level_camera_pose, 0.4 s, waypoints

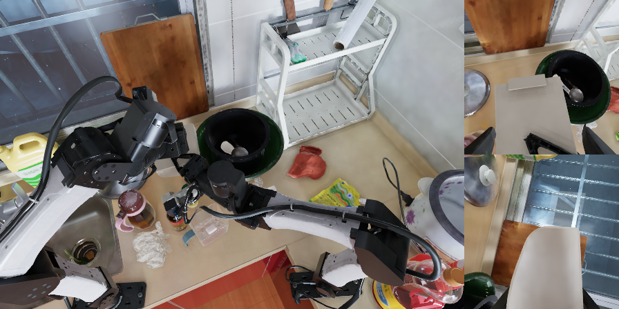R -146 601 375, -77 15 62, -20 -98 -1, 50. L -159 500 386, 9 64 77, 98 -19 4, 77. Camera 875, -1 83 55, 100 1 0
R464650344423515562480402499050 L460625347509564577598481504077

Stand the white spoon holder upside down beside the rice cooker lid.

R464650344424515563480402499044 L449624336516560578599490487078
